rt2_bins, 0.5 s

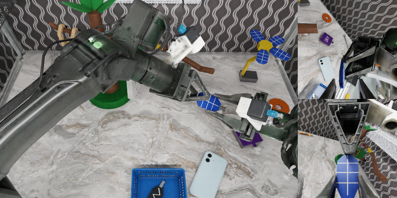R 275 -147 298, 44 89 -8, 81 -35 48, 35. L 280 -104 329, -2 -84 -55, -61 -42 67, 36. Camera 0 4 714, 57 0 -82, 0 -100 1

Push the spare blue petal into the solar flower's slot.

0 128 128 128 128 128 128 255 128 127 127 128 128 128 156
